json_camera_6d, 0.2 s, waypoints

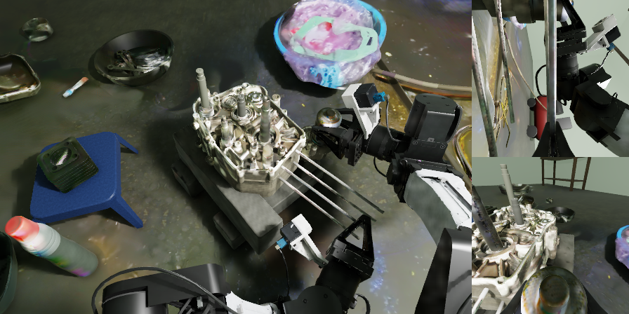R 175 -69 630, -76 -37 53, 61 -69 40, 47. L 216 112 536, 52 -78 36, -10 -47 -88, 5. Camera 738, -8 -58 -81
{"right": {"position": [0.175, -0.069, 0.630], "rotation": [-0.214, -0.622, -0.753, 0.607, -0.689, 0.396], "gripper": 0.047}, "left": {"position": [0.216, 0.112, 0.536], "rotation": [-0.849, -0.420, 0.320, -0.100, -0.468, -0.878], "gripper": 0.005}}

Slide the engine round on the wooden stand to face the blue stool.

{"right": {"position": [0.200, -0.070, 0.613], "rotation": [-0.214, -0.607, -0.765, 0.650, -0.674, 0.352], "gripper": 0.001}, "left": {"position": [0.209, 0.137, 0.555], "rotation": [-0.849, -0.466, 0.249, 0.015, -0.494, -0.869], "gripper": 0.000}}
